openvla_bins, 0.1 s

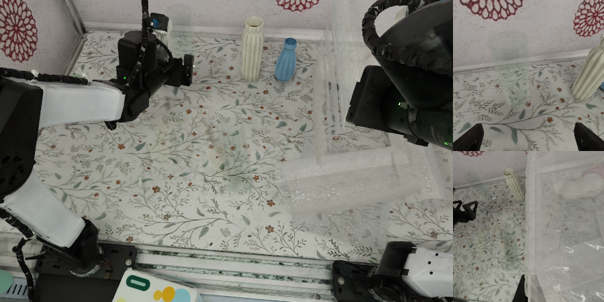R 185 -75 419, -10 -29 95, 97 18 16, 3. L -130 -230 749, 24 -58 78, 97 22 -13, 90. Camera 692, 0 -52 -85

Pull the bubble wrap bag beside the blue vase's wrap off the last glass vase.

135 129 126 129 127 127 0 129 131 124 123 126 126 251
